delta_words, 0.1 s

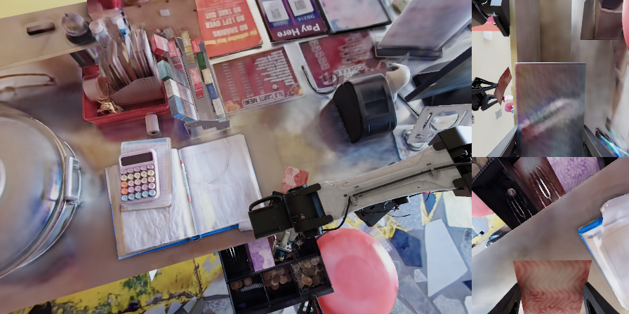R 132 695 67, 6 99 12, -95 2 31, 64. L 222 879 -179, 7 2 100, 0 100 -2, 60. Camera 910, -1 95 30, 100 1 0

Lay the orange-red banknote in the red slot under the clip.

R right 16 up 1 near 85 tipnear 3 ccw 17 tipleft 2 close 6 L tipaway 0 close 5
